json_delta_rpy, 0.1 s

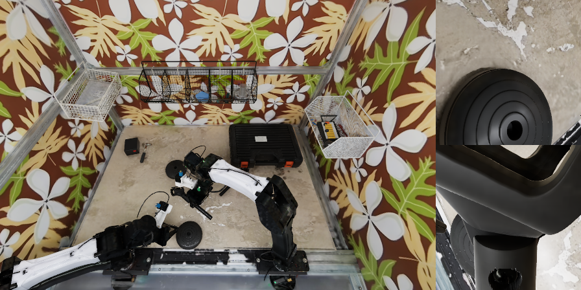R 185 40 131, -29 36 -89, 79 -43 -43, 16. L 100 113 75, 33 -65 -68, -37 -75 54, 0. Camera -101 -70 889, 62 2 -79, 1 -100 -2

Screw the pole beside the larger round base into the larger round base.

{"right": {"position": {"x": -0.3, "y": -0.7, "z": 4.9}, "rotation": {"roll": 3.4, "pitch": 0.2, "yaw": 2.0}, "grip": 0.00}, "left": {"position": {"x": 3.7, "y": 0.1, "z": -4.6}, "rotation": {"roll": 0.7, "pitch": 0.0, "yaw": -4.0}}}
